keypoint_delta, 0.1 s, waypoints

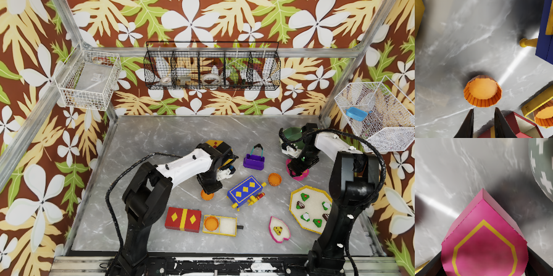R 402 850 497, 2 100 1, 81 -2 58, 77. L 3 826 396, -1 100 0, 48 1 -88, 24. Camera 888, 0 78 63, 100 0 0

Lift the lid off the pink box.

R501518495503498499493501494 L499501502497499502501499494
